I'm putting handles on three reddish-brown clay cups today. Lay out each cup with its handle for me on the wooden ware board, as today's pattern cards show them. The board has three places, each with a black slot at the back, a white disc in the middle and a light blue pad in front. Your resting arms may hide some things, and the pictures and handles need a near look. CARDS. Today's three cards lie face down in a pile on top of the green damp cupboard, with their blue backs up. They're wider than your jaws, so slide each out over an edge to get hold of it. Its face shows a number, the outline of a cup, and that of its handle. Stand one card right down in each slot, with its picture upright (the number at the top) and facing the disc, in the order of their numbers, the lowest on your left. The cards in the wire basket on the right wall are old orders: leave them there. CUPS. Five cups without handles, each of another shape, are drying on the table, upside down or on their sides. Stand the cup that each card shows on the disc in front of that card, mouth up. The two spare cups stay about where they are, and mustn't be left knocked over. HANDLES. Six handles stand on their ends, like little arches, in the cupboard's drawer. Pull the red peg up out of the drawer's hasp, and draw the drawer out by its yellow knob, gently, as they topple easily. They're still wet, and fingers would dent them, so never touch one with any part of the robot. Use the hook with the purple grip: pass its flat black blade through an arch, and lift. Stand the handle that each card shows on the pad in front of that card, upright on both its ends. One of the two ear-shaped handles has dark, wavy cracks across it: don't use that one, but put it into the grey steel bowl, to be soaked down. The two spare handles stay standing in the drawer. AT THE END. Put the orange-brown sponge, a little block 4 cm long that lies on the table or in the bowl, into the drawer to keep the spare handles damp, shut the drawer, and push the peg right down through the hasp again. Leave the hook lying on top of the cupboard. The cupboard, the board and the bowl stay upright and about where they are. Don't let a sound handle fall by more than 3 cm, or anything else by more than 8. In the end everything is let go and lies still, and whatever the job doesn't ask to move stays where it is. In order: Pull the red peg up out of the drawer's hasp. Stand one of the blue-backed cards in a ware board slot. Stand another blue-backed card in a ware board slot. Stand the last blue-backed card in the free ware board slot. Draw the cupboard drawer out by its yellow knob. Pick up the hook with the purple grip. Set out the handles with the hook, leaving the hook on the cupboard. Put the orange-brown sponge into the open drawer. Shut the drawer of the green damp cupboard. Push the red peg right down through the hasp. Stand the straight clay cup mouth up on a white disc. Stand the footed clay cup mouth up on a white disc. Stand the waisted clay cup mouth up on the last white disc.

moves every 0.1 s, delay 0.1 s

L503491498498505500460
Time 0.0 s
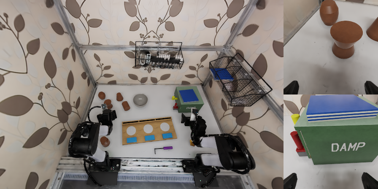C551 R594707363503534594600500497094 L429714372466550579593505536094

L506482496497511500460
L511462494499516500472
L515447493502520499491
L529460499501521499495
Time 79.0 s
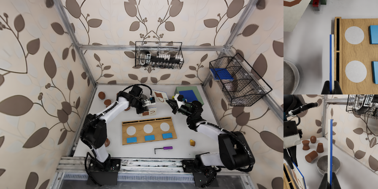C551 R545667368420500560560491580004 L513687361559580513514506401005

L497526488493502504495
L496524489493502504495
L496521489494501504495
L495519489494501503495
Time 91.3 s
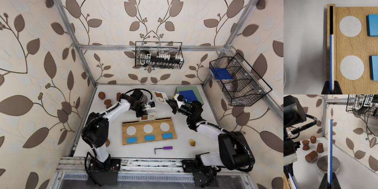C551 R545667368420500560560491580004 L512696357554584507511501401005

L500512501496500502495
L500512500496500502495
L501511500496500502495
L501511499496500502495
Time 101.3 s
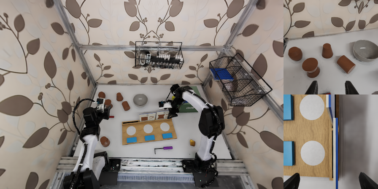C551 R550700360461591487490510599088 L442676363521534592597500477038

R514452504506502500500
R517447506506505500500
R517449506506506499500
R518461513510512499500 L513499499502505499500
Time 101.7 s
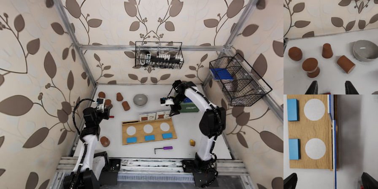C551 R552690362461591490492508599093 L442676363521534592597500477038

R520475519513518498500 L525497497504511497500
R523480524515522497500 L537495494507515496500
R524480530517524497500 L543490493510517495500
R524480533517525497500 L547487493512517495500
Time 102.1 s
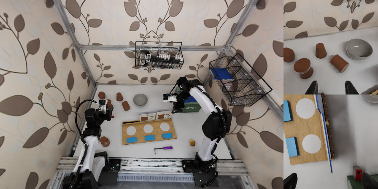C551 R557684365463593501508502600093 L448677362530532590595498469038

R523480533518525497500 L547484493514517494500
R518482526515519498500 L534485496512512496500
R518482526515518498500 L533489497510511495500
R519482527516519498500 L536492498509512495500
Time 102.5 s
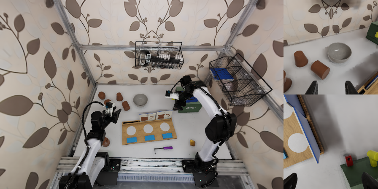C551 R562683370469594516528493596093 L462677359546523586588497453038

R518483525515517499500 L532495499507511495500
R519482526516518498500 L534493497509512495500
R520480528518519498500 L537488495511513494500
R518480526517516498500 L533485495512511495500
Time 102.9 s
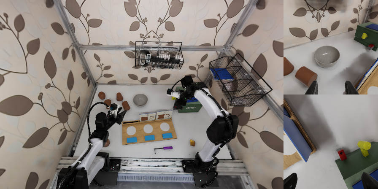C551 R566684374476594526542486590093 L472678357557518580582495443038

R519479527518518498500 L537485493512513495500
R521479530519520498500 L538485493513513494500
R519479526517517499500 L532487494511511494500
R516479528518518499500 L528486494510509495500
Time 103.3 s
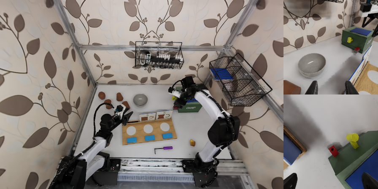C551 R570684378484592535554478581093 L485678355569510572572497431038

R514478530520519498500 L523481496512508494500
R517488533519521497500 L516482498510505495500
R521496537518524496500 L510487499507503497500
R522495538520525496500 L504487499506501497500
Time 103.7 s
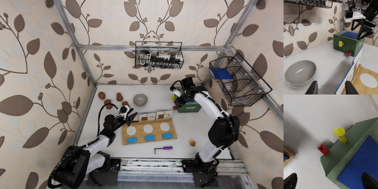C551 R575686383496590544566470568093 L491677353575504566567499425038

R522495539521525496500 L503490499504501498500
R522497538521524497500 L503492500503501498500
R521497539521524497500 L503494500
R518503537519519498500 L502495500
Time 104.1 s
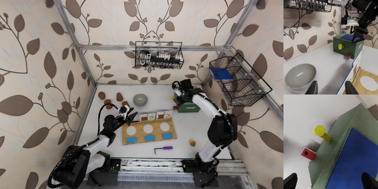C551 R581690389510585552577460549093 L491675353575501566566500425038

R514506533517514499500 L502497500
R510508528514509500500
R508499525513507500500
R507496523512505500500
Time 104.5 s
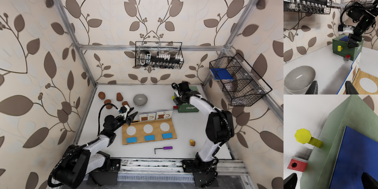C551 R584698393518582554581456538093 L492674353575499566566500425038

R506495520511504500500
R506497517509503500500
R505499515508502500500
R505500514507502500500
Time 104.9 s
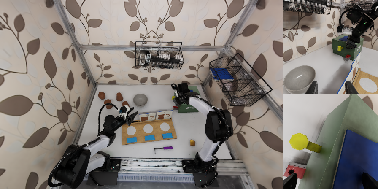C551 R584699395519580557582455535093 L492674353575499566566500425038

R504503512506501499500
R504506511505501499500
R504508509504501499500
R504507508
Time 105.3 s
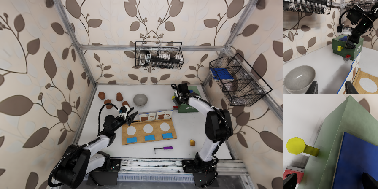C551 R584700396520578559582453533093 L492674353575499566566500425038

R503507507
R503507506
R503507506
R503507506
R504507506
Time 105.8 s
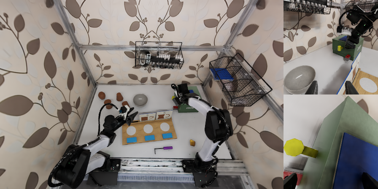C551 R585700397521577560582452532093 L492674353575499566566500425038

R503506505
R501506502
R501506500
R501505499
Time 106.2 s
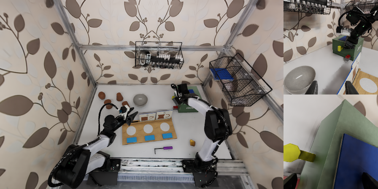C551 R585700398522575562581451530093 L492674353575499566566500425038

R501505499
R500505498
R500505493
R500505488
R499505480497499501500
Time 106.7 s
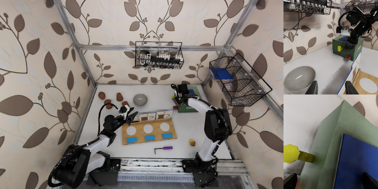C551 R585700399522574563582450530093 L492674353575499566566500425038

R499505472496499501500
R499505465494499501500
R501504461493500501500
R501504460493501501500
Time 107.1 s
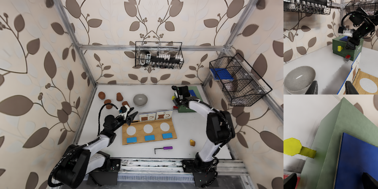C551 R585700395521572566582450529094 L492674353575499566566500425038

R500505459493501500500
R499506459493501500500
R499506459493501500500
R499499467495501501500
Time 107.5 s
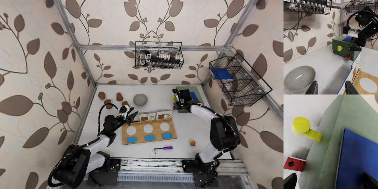C551 R586700387521573565582450529094 L492674353575499566566500425038

R500493475497501501500
R500485482499501502500
R500477486502501502500
R500473482503501502500
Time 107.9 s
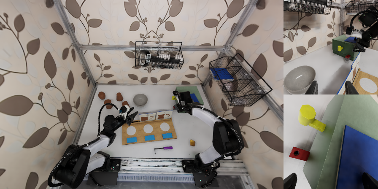C551 R586700382521574564582451530094 L492674353575499566566500425038

R499470480504501502500
R499470479505500502500
R498470481506500502500
R499472484507501501500
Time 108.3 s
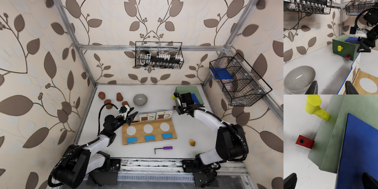C551 R586698376520576561582453532094 L492674353575499566566500425038

R498474489507501501500
R498475492507501501500
R500475494508502501500
R500474494508502501500
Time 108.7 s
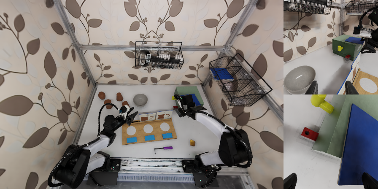C551 R585698371519577560582454533094 L492674353575499566566500425038

R500473494509502501500
R500473494509501501500
R501474495509502500500
R501475498508502500500
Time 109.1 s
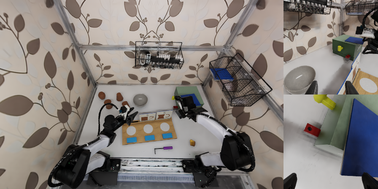C551 R585698368519577561582454533094 L492674353575499566566500425038

R501475502508502500500
R501475503508502500500
R501475504509502500500
R501475504509502500500
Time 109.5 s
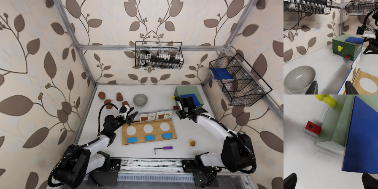C551 R585697367519577560582454533094 L492674353575499566566500425038

R501477504508502501500
R500483504506501501500
R500489505504501501500
R499493505
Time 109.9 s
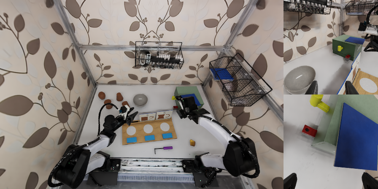C551 R586693366520574564583452529094 L492674353575499566566500425038

R498494504
R499495504
R499497503
R499498502
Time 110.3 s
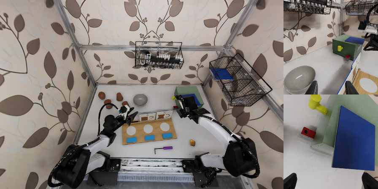C551 R585692367520573565583452528094 L492674353575499566566500425038

hold
hold
hold
R500497506504495499478
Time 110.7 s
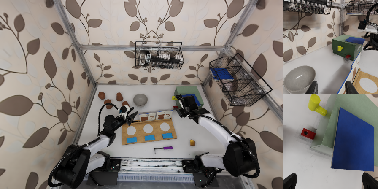C551 R585691368520573566583452528094 L492674353575499566566500425038

R501494510508490498478
R504494509512485494489
R508497505513482490500
R509500502514480487500
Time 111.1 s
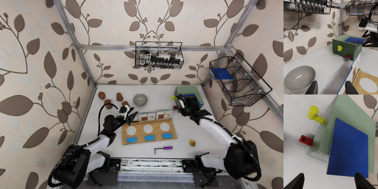C551 R586689370516566573580448530073 L492674353575499566566500425038

R508498503516478486500
R508497502517478486500
R507494502518477485500
R505493503519476485500
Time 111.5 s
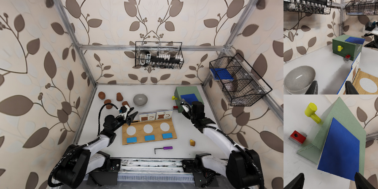C551 R591690369511554583568435534073 L492674353575499566566500425038

R503492502519475485500
R503499502518475485500
R501504501516475485500
R500503500517474485500
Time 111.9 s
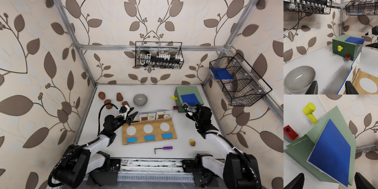C551 R596690369501540592553422534073 L492674353575499566566500425038

R500502498517474485500
R500498496519474485500
R498496495520473484500
R497497493520473484500
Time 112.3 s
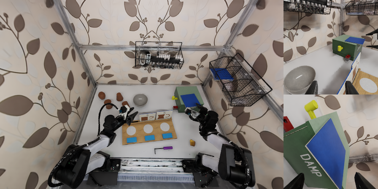C551 R601692369488528595537412530073 L492674353575499566566500425038

R496497492519473484500
R498493493520474484500
R500489495521474483500
R500492497521475483500
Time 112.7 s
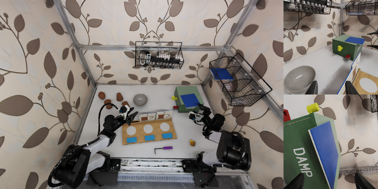C551 R605692369473515595520404521073 L492674353575499566566500425039

R499494500521475483500
R494502504517479487500
R491507506512483490500
R491508507508487493500
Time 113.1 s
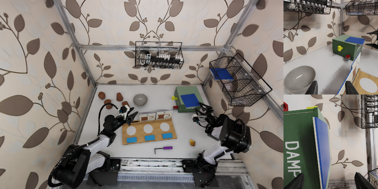C551 R608692372457504590506400507073 L492674353575499566566500425039

R493508505506490495500
R493509505503492497500
R491511504501494499500
R491511504499494499500
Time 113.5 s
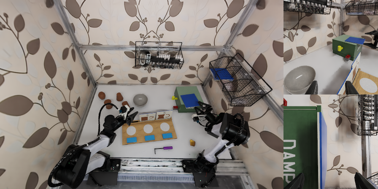C551 R608692376450500587500400500073 L492674353575499566566500425039

R491512504498495500500
R493513504497495500500
R493516503496496501500
R494516501496497501500
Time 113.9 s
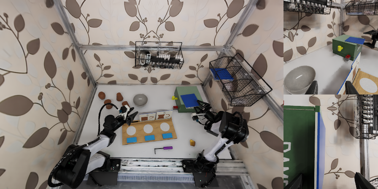C551 R607692378447498585498400497073 L492674353575499566566500425039

R495515500496497502500
R495514500496498502500
R495514500496498502500
R496513500496498502500
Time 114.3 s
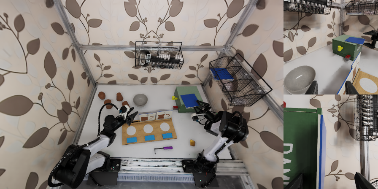C551 R606692378446498584498400497072 L492674353575499566566500425039

R496513500495499502500
R496513500495499502500
R497512500496499502500
R497512500496499502500
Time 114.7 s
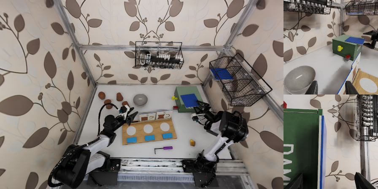C551 R606693378445498584498400497072 L492674353575499566566500425039

R498511500496500502500
R500506499
R501502499
R501501499
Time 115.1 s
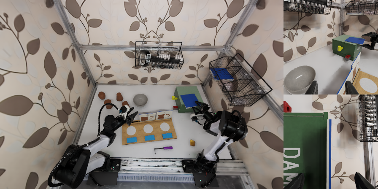C551 R605695378444500583500400500072 L492674353575499566566500425039

hold
hold
R501501499500500500460
R501500499500500500460
R500499498500500499460
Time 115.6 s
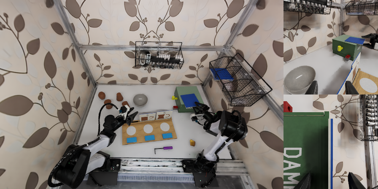C551 R605696378445501583500400501043 L492674353575499566566500425039

R500499499501500499467
R500498499501500499477
R500496499502499499489
R500496499502499499489
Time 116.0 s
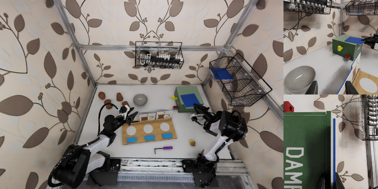C551 R605696378445501584501400502012 L492674353575499566566500425039

R500496499502500499489
R499491495498502501490
R498486492495504504490
R487477488490504509490
R475467487488501514490
R465466490486498517500
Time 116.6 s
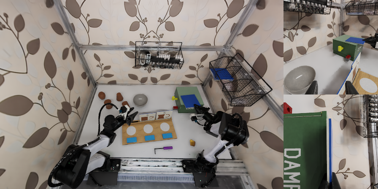C551 R604692376449504586503400506004 L492674353575499566566500425039

R459485493480497521500
R468502496479498519500
R469504496478499520497
R468499496479499520497
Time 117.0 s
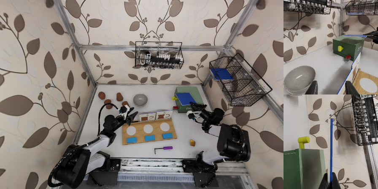C551 R591682373444505583516403516004 L492674353575499566566500425039

R475498497484499516497
R477489499486499516497
R479485502485499517497
R474482501484497519497
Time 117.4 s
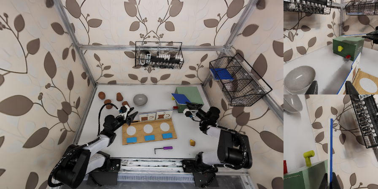C551 R582681372441508581529409530004 L492674353575499566566500425039

R473480501484496520497
R476483501483497521497
R476486501481497522497
R475485500481497522497
